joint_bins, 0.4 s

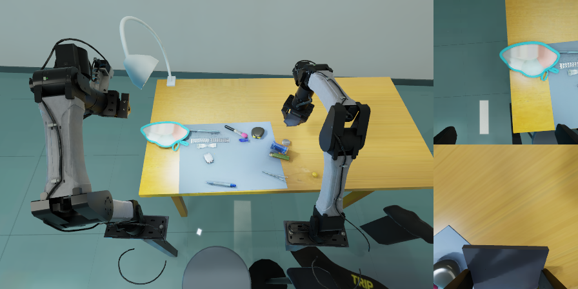R joints 6 128 114 -76 1 36, 432 -264 87, -1 0 -100, -51 -86 0, 57. L joints 12 76 100 -85 6 11, 273 352 319, 47 1 -88, 0 -100 -1, 92. Camera -160 31 873, 50 1 -86, 4 -100 1

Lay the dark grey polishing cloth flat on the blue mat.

136 120 114 134 128 124 141 128 128 128 128 128 128 255
